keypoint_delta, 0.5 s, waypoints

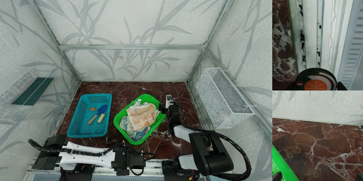R 217 682 454, 6 29 96, 99 -11 -3, 92. L -83 751 73, -3 100 1, 1 1 -100, 51. Camera 820, -2 77 64, 100 2 0

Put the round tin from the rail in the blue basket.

R514482483523486508505504491 L445446558504500504507500493
